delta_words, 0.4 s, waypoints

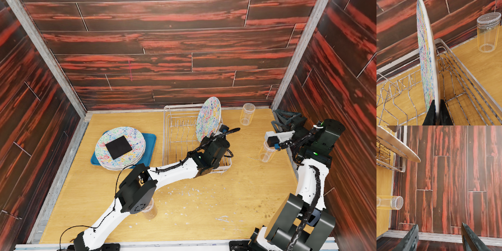R 318 563 498, -51 8 85, -5 -100 7, 56. L 100 749 559, 11 29 95, 90 38 -22, 5. Camera 898, -2 77 64, 100 2 0

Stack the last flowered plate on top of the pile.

R right 0 tipaway 0 open 1 L left 4 up 31 away 2 tipaway 2 ccw 1 tipright 4 close 5
